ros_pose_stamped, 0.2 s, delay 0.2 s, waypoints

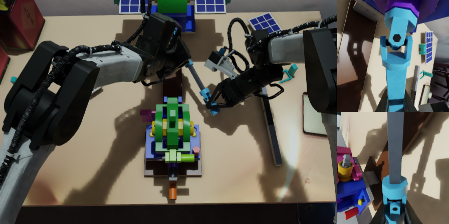R 392 -120 65, -19 72 -66, 49 -51 -70, 24. L 515 -49 101, 48 -51 -71, 20 -72 66, 18. Camera 12 -7 856, 41 0 -91, -1 -100 -1
right_pose: {position: {x: 0.3918, y: -0.1196, z: 0.0654}, orientation: {x: -0.869, y: -0.276, z: -0.020, w: 0.411}}
right_gripper: {position: 0.0238}
left_pose: {position: {x: 0.5153, y: -0.0488, z: 0.1011}, orientation: {x: 0.906, y: 0.184, z: 0.201, w: 0.323}}
left_gripper: {position: 0.0178}

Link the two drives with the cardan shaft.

right_pose: {position: {x: 0.3989, y: -0.1166, z: 0.0666}, orientation: {x: -0.869, y: -0.273, z: -0.018, w: 0.411}}
right_gripper: {position: 0.0000}
left_pose: {position: {x: 0.5153, y: -0.0488, z: 0.1008}, orientation: {x: 0.906, y: 0.184, z: 0.198, w: 0.326}}
left_gripper: {position: 0.0000}
